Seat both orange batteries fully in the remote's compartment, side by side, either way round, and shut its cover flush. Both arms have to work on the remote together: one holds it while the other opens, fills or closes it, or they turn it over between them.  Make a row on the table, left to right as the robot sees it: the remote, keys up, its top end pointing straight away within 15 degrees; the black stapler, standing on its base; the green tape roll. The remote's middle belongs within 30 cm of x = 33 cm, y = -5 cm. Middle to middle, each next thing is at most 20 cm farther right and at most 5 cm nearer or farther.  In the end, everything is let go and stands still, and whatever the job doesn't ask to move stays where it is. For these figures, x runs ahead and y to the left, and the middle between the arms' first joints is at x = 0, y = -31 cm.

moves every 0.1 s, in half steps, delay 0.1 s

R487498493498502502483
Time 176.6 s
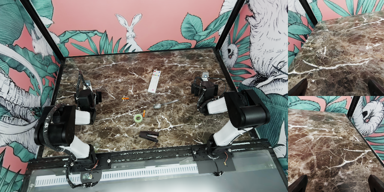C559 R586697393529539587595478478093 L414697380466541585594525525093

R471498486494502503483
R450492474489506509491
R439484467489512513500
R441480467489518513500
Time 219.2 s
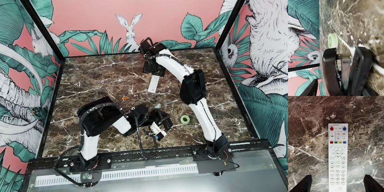C559 R512692409507595529597500475079 L527706341589537525466593482059

L494518498495498508500
L490516497495498508500
L486514497495498508500
L475512492495498508500
L463508489495498508500
L455500486498500506500
L453492488
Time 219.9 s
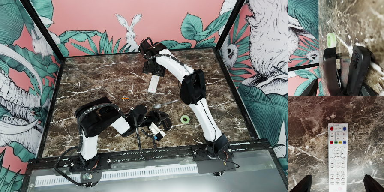C559 R512692409507595529597500475079 L525706340589539525465592481059

R500504498 L465462491
R500510496 L475432492
R498510498 L488430495
R496512498 L496410500507502493500
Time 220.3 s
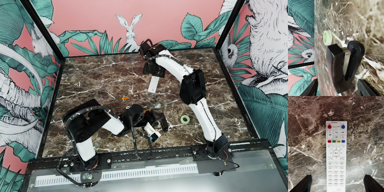C559 R513695407509596526597498475079 L518704338586544525461589477059

R492516497506502504500 L498406504504502494500
R492524495506502504500 L499396506503500492500
R486534499508502505500 L489384511495496488500
R482544500509502507500 L471394510485492489500
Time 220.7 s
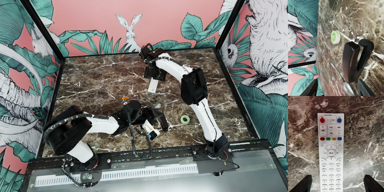C559 R514702405511596524597495475079 L516694337585546524460588474059

R482544504509502507500 L451414506471488490500
R483538511511502509500 L442424503463488489500
R483520517511502509500 L440432499457486488500
R483510517511502509500 L438432497455488488500
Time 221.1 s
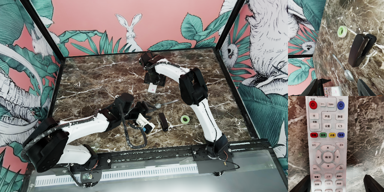C559 R514711403511596524597495475079 L506684339583550524464582457059

R485498515509502507500 L440430493455488488500
R489498509506502504500 L440428493455488488500
R492498505 L441430489455490488500
R492498503 L439432487455490488500
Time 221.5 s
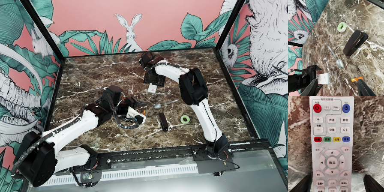C559 R513712405509596527597498475079 L494678339581555521471568433059

R492498503 L441436485457492488500
R492498503 L447438482463494487500
R494498503 L461446481471498488500
R494498503 L471450482479500488500
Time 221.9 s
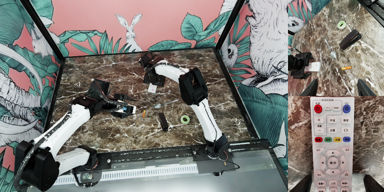C559 R513712405509596527597498474079 L483672339580558516481549415059

R496498504 L479454486485502489500
L483456493491504489500
L486460497495504490500
L490464497497504490500
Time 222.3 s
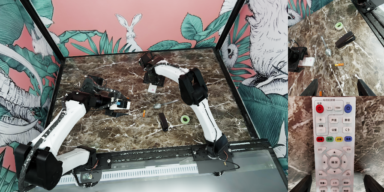C559 R512712405509596528597499474079 L478669337580559511485536408059

L496466498503506490500
L496466502503506490500
L496464504505504490500
L493462507505502490500
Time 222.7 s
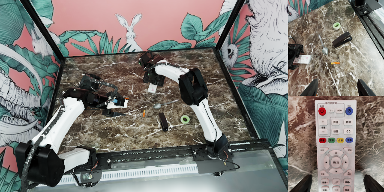C559 R512711405508596528597500474079 L475668336580560507487529405059

R502504498 L498466506507504491500
R502504498 L503468506511506489500
R502504498 L507472507513506489500
R502504498 L507472507515506489500
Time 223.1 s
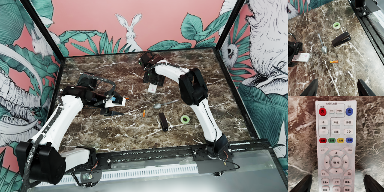C559 R512711405508596528597500474079 L474666336580560506488526404059

R502504498 L507472509515506491500
R502504498 L507474509515506491500
R502504498 L507476509515504491500
R502504498 L505482508511504493500
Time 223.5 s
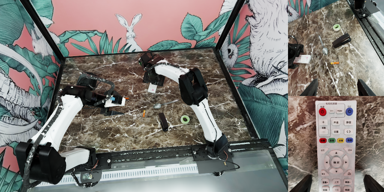C559 R512711405508596528597500474079 L474665336581558506487528405059

R502504498 L503488506508502497500
R502504498 L502492504506500499500
R502504498 L502496502
R502504498
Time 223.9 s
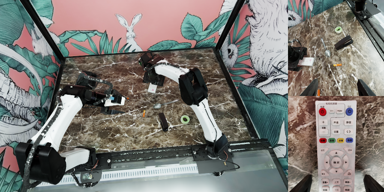C559 R512711405508596528597500474079 L475663337583556507487532406059

R502504498
R502504498
R502504498
R502504498 L500504498
L498504498
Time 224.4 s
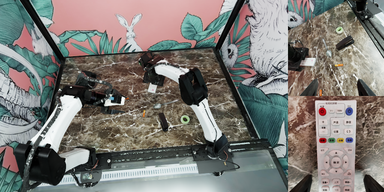C559 R512712405508596528597500474079 L475663338583556508487533407059

L498504500
L498504498
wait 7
R500500500500500500460 L500504500498500500513
R500500500500500500460 L500502500500500500513
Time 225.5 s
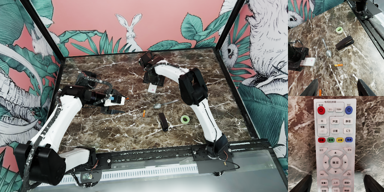C559 R512712405508596528597499474069 L475663337583556508487533406062

R500500500500500500460 L500502500500500500507
R500500500500500500460
R500500500500500500460
R500500500500500500460
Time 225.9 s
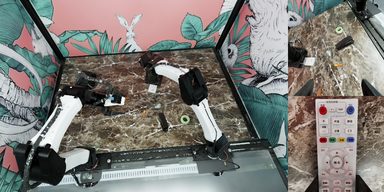C559 R512712405508596528597499474048 L475663337583556508487533406072

R500484500 L502500502494498501500
R500468500 L503498506490496501500
R500438498504496500490 L509494513478490502500
R500410496508494499490 L514490521468484503500
R498414500510494501490 L512486519474486504500
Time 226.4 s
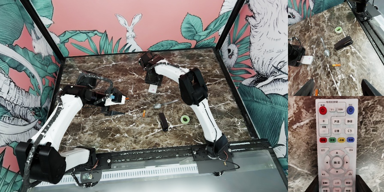C559 R513711404510596527597498474048 L475663337583556506490526404072

R498404496522486502490 L510486521469482505500
R499398492532476501490 L510488523463478507500
R503402486540468499490 L516488529455474506500
R499410492546464500490 L518488530451472508500
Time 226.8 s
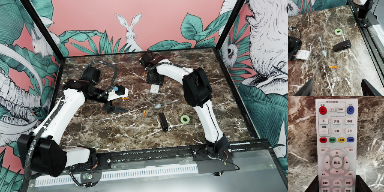C559 R515705400510594531598496480048 L478661340582557503497509400072

R496418500552462500490 L516488529449470508500
R494424503554460501490 L516486529449470508500
R491422507556460501490 L516488529449470508500
R487416511558460503490 L516488527449472510500
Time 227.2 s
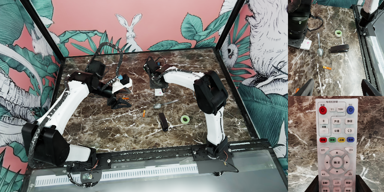C559 R519700394506588547600493499048 L481659343581559498510484402072

R485410513560460505490 L516490525449472510500
R485408511560460505490 L516488525449472510500
R485406511560460505490 L516490525449472508500
R483406509560460505490 L516490525447472508500
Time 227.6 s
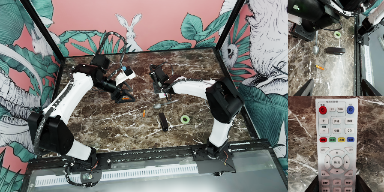C559 R521696390497578563598489518048 L485657347580560493522460411072

R483404507560460505490 L518490526447472508500
R482404504560460505490 L520486524447472508500
R480400502560458507490 L520484522447474506500
R478400500560458507490 L520484522448474504500
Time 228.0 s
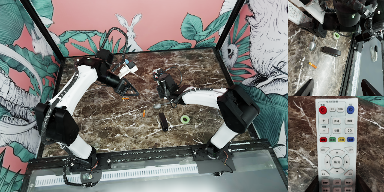C559 R524692386487565574592480534048 L488655351579560489536441428072

R478398498559456509490 L522484520446474503500
R476398496559454509490 L525482518446474501500
R478396494559454511490 L527480518446474501500
R481394492561454511490 L525480518446474499500
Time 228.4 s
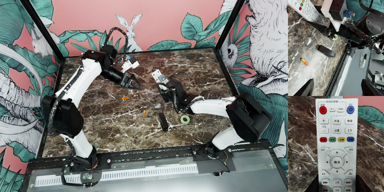C559 R525689382473552581583470547048 L491654355579560485546427450072

R479390488561452511490 L525480518444474499500
R479388484561452509490 L525482518444474499500
R479386482563452509490 L527480518444474501500
R480388478563450509490 L527480518444476501500
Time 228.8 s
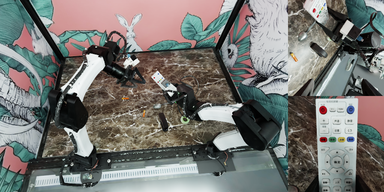C559 R527684379458538582572459556048 L494651359580557481552418477072

R482390474563450509490 L527480518444474499500
R482390470563448509490 L527482518444474499500
R481390466563448509490 L527482518442474499500
R481392464562450507490 L528480520444476499500
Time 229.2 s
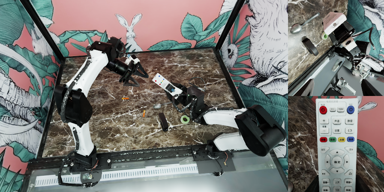C559 R529679376443525578560448560048 L497649362582553478555417505072

R479404468551460508490 L521484514458482498500
R478412472546468508490 L519486512458482500500
R482422476537474509490 L519486510460484501500
R488430481533478509490 L519486514464486499500
